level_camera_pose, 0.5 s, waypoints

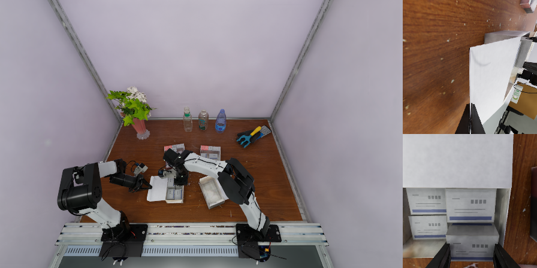R -116 825 357, -20 98 3, -2 -3 100, 48. L -278 841 326, 77 64 -1, 64 -77 1, 1. Camera 889, 0 77 64, 100 0 0
R471706339480598503498497600048 L431710332577564499564423501001

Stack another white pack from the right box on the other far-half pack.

R471710339482598500497499600059 L431710332577564499564423501000
